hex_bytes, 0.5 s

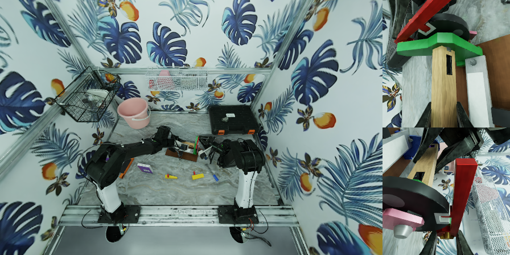R 65 690 464, -84 -2 54, 2 -100 -1, 25. L -48 720 447, 73 59 35, -18 66 -73, 28. Camera 808, 0 78 63, 100 0 0

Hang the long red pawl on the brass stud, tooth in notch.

8078027FC80E80B80F8998088008028087EE7FFD7F
